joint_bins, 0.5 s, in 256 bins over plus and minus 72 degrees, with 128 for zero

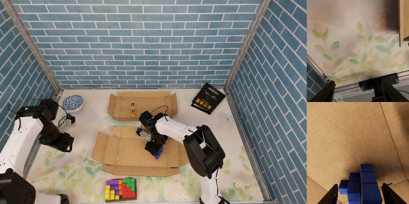R joints 38 112 80 -58 0 -20, 282 -86 37, -1 0 -100, 84 -54 -1, 66. L joints 5 82 77 -85 0 25, 232 326 169, 0 1 -100, -34 -94 -1, 73. Camera -119 -62 895, 64 -1 -77, -1 -100 0

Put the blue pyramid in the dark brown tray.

128 128 127 129 129 129 135 128 128 128 128 128 128 206
